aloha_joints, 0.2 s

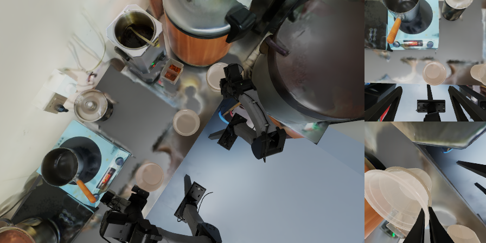R joints -40 64 48 -55 2 95, 178 -381 112, 21 -22 -95, -66 68 -31, 9. L joints 13 76 98 -85 7 11, 270 275 303, 46 -1 -89, 0 -100 1, 92. Camera 205 -9 1055, 7 -11 -99, -85 -53 0
[0.223, 1.326, 1.713, -1.481, 0.118, 0.198, 1.00, -0.699, 1.125, 0.842, -0.968, 0.042, 1.665, 0.10]

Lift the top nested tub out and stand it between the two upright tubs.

[0.223, 1.326, 1.713, -1.483, 0.118, 0.198, 1.00, -0.705, 1.131, 0.831, -0.946, 0.034, 1.651, 0.08]
